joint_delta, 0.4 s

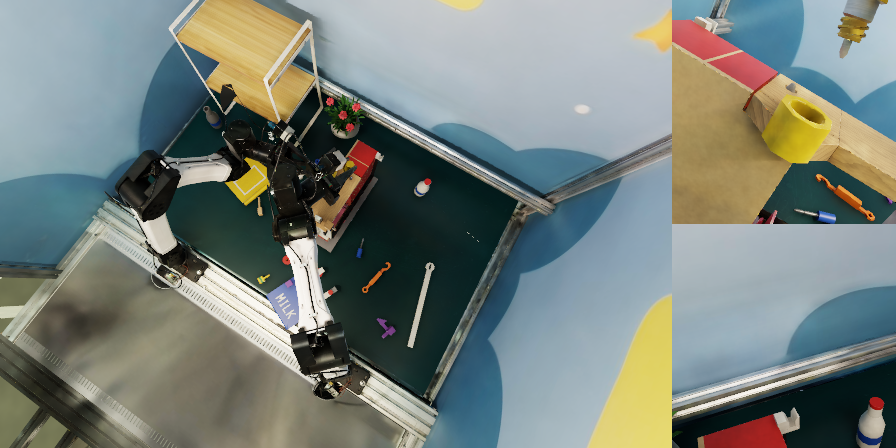R joints 47 108 93 -8 64 25, 448 -50 305, 93 -33 -16, -34 -94 -5, 22. L joints -9 114 60 53 67 -27, 427 79 185, 23 -97 0, -86 -20 47, 39. Camera 183 -180 1007, 18 11 -98, 53 -84 1

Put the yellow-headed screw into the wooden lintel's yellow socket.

R536527455741532351478 L495514513516510490501
